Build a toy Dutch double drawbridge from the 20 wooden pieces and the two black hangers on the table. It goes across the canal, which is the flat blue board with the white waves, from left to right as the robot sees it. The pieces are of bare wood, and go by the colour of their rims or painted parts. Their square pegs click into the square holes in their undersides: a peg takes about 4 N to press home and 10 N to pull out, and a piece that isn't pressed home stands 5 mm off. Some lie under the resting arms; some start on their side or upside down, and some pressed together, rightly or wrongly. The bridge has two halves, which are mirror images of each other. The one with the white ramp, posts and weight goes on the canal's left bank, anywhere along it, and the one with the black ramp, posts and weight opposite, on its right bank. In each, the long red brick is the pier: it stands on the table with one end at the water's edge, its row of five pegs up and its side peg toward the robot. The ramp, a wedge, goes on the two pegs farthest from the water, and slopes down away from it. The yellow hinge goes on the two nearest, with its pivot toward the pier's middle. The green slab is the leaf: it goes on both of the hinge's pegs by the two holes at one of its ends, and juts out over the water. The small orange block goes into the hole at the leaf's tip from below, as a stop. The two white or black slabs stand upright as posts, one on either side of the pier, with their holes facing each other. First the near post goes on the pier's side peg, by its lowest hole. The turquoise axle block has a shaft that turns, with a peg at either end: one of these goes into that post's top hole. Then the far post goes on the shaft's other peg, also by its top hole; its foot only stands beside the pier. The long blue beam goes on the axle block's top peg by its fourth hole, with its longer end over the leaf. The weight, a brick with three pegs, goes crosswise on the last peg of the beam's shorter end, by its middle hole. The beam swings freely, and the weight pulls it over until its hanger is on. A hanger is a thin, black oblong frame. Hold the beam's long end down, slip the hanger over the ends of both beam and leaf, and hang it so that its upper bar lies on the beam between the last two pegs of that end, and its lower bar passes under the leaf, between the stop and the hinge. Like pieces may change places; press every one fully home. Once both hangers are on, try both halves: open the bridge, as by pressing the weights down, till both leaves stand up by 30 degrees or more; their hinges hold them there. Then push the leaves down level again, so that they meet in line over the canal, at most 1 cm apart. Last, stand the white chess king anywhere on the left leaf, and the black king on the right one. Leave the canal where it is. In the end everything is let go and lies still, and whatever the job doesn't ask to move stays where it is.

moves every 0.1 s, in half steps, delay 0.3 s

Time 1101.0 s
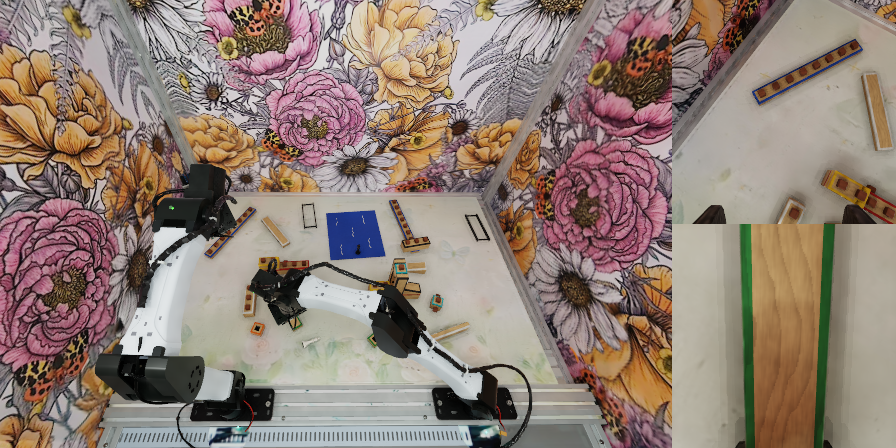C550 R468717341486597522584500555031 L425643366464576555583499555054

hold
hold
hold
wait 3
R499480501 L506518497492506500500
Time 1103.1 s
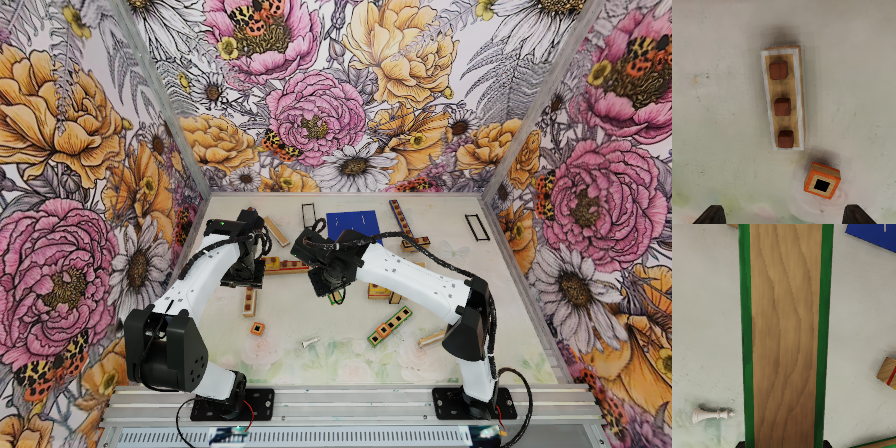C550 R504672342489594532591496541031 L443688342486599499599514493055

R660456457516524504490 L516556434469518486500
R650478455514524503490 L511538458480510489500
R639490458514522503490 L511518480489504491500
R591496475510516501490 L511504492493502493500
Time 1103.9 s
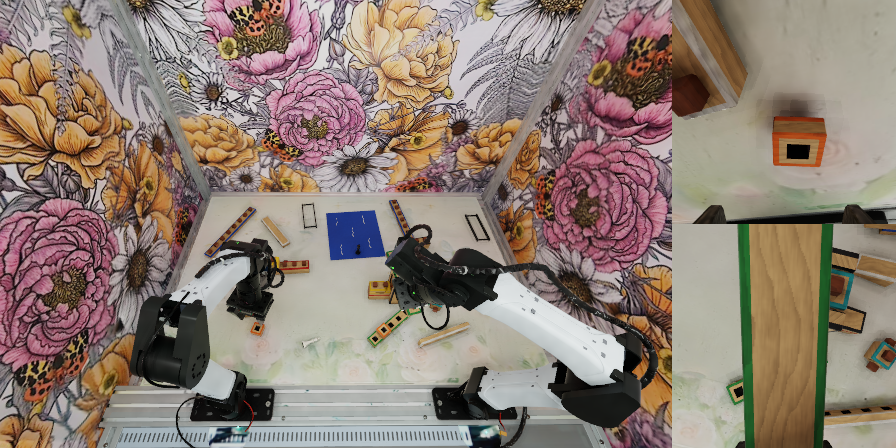C550 R545659330492589545597496525031 L446701329491597479597504475055

R506506503501506501490 L509500486490500496500
R506506503501506501490 L507500484490500496500
R506506503501506501490 L507500484490500496500
R506506503501506501490 L506500486490500496500
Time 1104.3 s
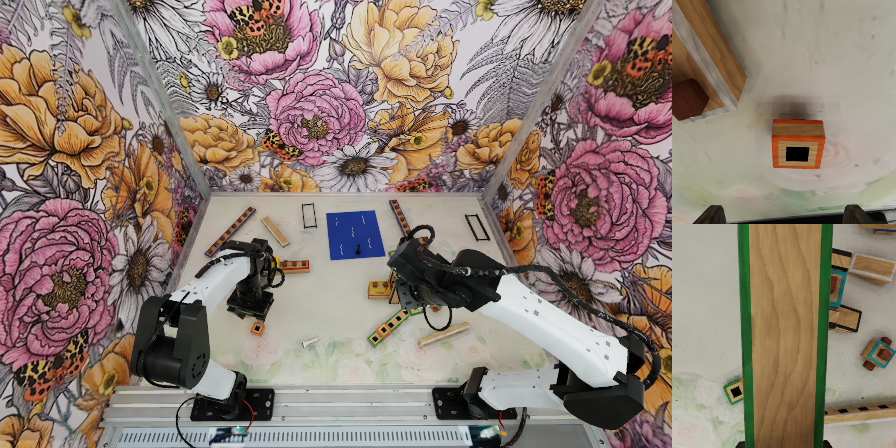C550 R546660330492589545597496525031 L446701329491597479597504474055

R506506503501506501490 L506500486490500496500
R506506503501506501490 L506500486490500496500
R504504501 L506500486490500496500
L506500486490500496500
R500496503 L506500486492500494500
R499496501 L504498487493500496500
R499496501 L501496490494500497500
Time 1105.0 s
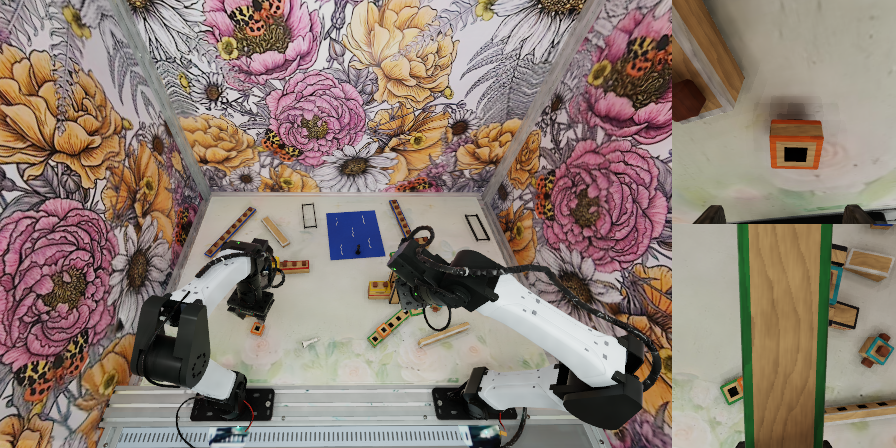C550 R546661330494589544597495523031 L446702329492597478597503474055

R499496501 L500496492
R499496501 L500496492
R499496501 L500496492
R499496501 L499496493
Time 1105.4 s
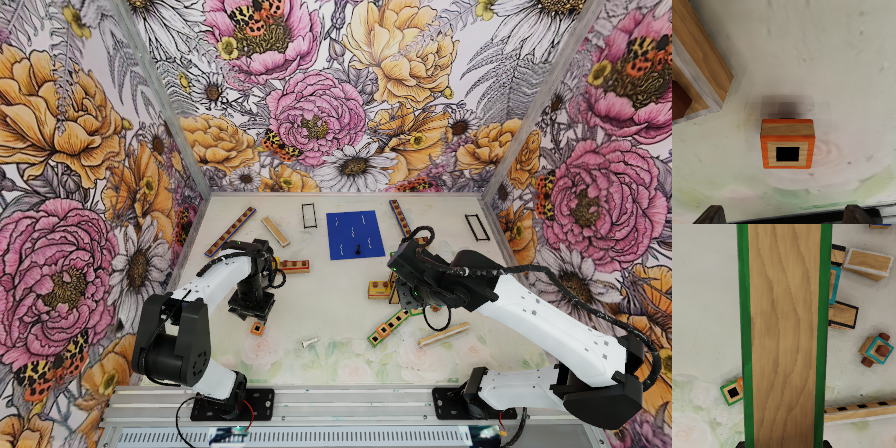C550 R546661330494589545597495522031 L447702328493597477596501474055

R499496501 L499496493
L499498493
L499498493
L499498493
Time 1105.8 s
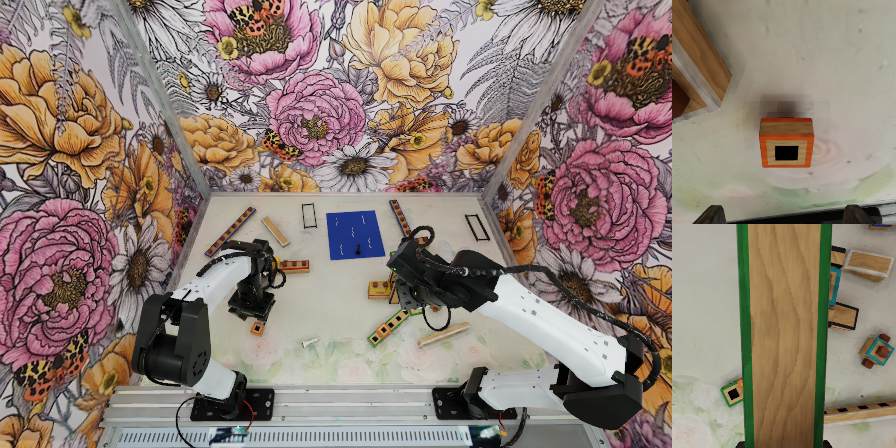C550 R546661331494589545597496522031 L447702328493597477596500474055

L499498493
L499516487
L497532483
L497540483
L499540493
L501536504
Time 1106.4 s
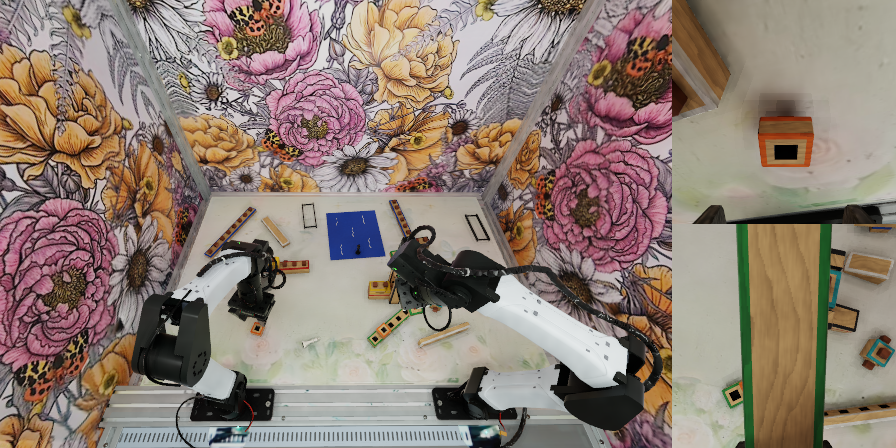C550 R546660331493589546597496522031 L447703326493596474596500474055

L501532507506500497500
L501528507
L501520507
L500520506
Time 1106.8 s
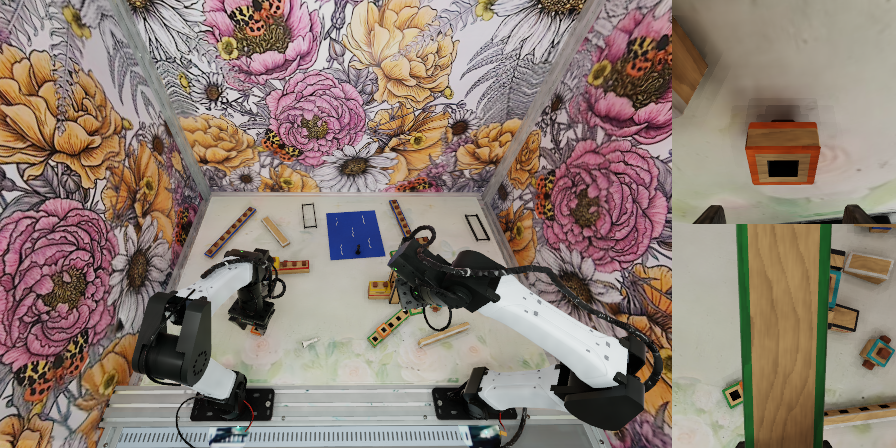C550 R546660331493589546597496522031 L446709324493596473596500473055

L500520503
L499524501
L500522503
L500516506
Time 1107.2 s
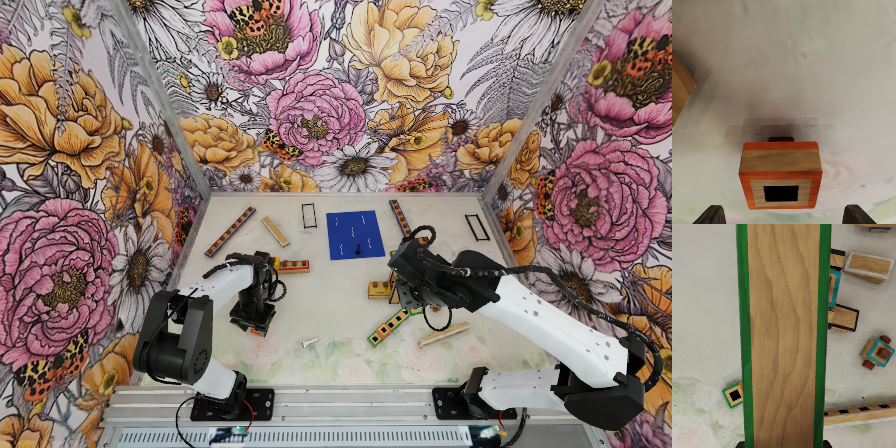C550 R546660331493589546597496522031 L446711324493596474596499473055

L499510507
L500506506
L499506504
L500506503
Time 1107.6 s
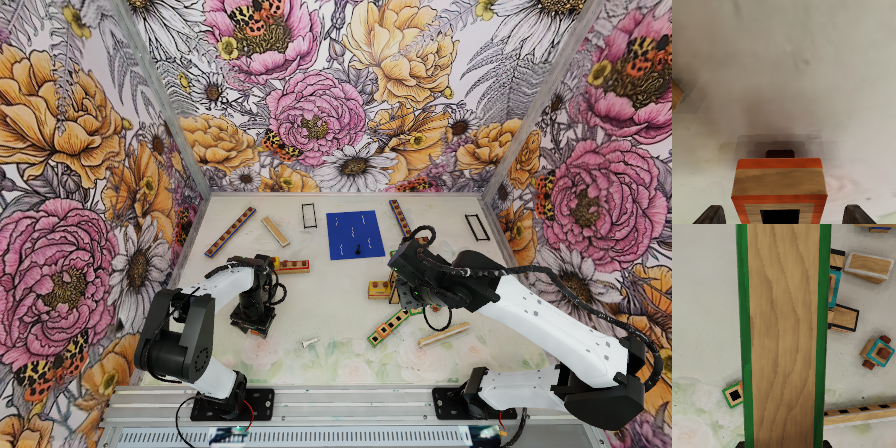C550 R546660331493589546597496522031 L446713323493596474596499473055

L500506503
L500504503
L500504503
L499504501
L500504503
L499504501
L500504503
L500504503
L499504501
L500504503
L499504501
L499504501
L500504503
L499504501
L499504501
L500504503
L500504503
L499504501
L499504501
L500504503
L500504503501498499460
L499504501501498499460
L500504503501498499464
L497504503503498500471
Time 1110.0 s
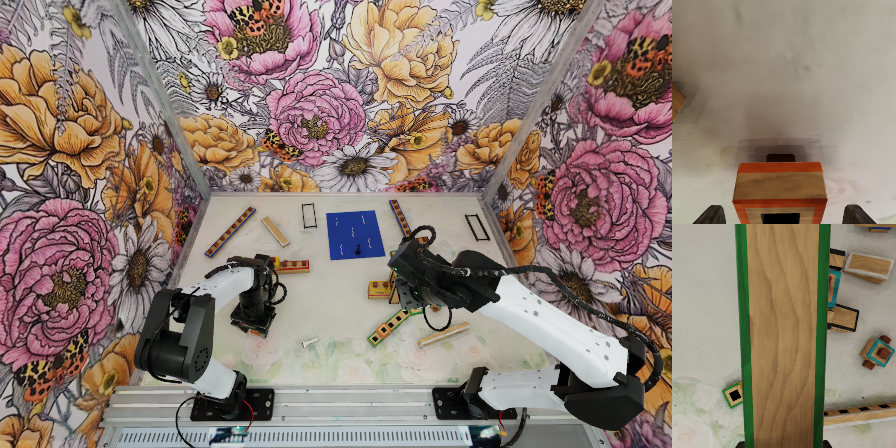C550 R546660331493589546597496522031 L447713324493596474596499473036

L499504501503498500471
L499504501503498500471
L499504504
L499504504
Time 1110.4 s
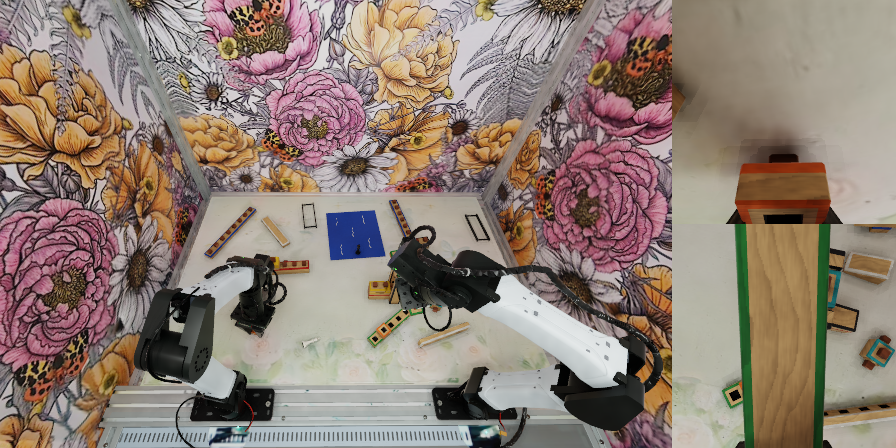C550 R546660331493589546597496522031 L447713323494596474596499473030

L499504504
L499504504
L499504504
L499504504
L499504504
L499504504
L499504504
L500504503
L499504504
R484506507497504514490 L499484504
R469512514494510528490 L500466506
R442514530490518552490 L514456528511510492490
R419512538486524571490 L528448551523518483490
R402500549484524586490 L554456582540534469490
R391486555484522598490 L573466602550548459490
R391466561486518605490 L587468622561558456490
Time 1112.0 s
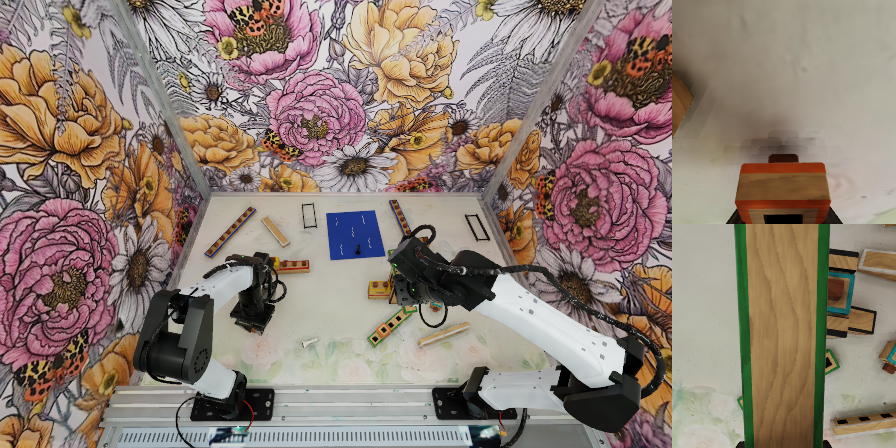C550 R542664335484588544598511514031 L448710327496598478596498471030

R394450563487512609490 L597462637569566454490
R404428562490504612490 L604446642578568456490
R414410561494498613490 L607432645584570456490
R432392551500486613490 L610416639588572461490
